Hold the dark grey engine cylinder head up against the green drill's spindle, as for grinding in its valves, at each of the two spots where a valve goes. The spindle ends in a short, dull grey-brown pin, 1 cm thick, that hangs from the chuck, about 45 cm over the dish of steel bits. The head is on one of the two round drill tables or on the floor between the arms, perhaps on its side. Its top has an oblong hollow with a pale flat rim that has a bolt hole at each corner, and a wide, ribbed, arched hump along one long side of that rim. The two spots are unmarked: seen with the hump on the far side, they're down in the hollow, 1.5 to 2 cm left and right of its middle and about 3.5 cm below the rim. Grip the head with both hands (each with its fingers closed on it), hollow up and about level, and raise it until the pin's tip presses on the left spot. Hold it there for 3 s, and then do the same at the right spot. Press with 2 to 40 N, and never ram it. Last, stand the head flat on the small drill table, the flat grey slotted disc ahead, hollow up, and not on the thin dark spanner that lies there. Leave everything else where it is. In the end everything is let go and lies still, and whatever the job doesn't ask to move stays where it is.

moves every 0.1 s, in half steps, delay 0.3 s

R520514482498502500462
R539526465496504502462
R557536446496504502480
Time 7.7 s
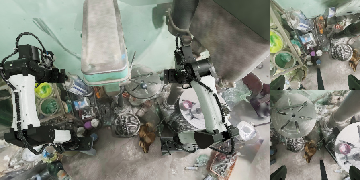C560 R551653359498589546600501501094 L400653358502590545600498500094

R561530441502504502500
R564534433504502502500
R566542429504502502500
R568552425502502500500
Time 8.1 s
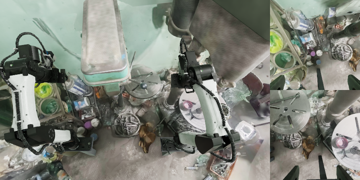C560 R558659353501591541600500496056 L400653358502590545600498500094

R566556425502502498500
R562558429502502494500
R562560431503502492500
R563560435501502492500
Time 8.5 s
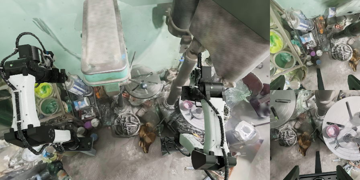C560 R572668339504592539599501487056 L400653358502590545600498500094

R569560439499504492500
R578552448498502496500
R588546455498502498500
R599536466500498500500
